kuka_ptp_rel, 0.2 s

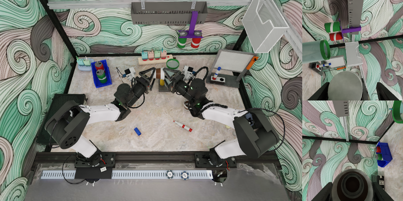R joints 30 82 36 50 -15 87, 352 -52 265, 71 70 7, 10 0 -99, 59. L joints -41 89 39 61 -1 -83, 346 4 274, 75 -64 16, -19 2 98, 69. Camera -157 2 876, 51 2 -86, 0 -100 -2

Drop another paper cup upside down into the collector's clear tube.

R: GRIP(56.2)
L: PTP_REL {A1 0.04, A2 -0.21, A3 -0.14, A4 -0.06, A5 0.05, A6 -0.01}
L: GRIP(70.5)
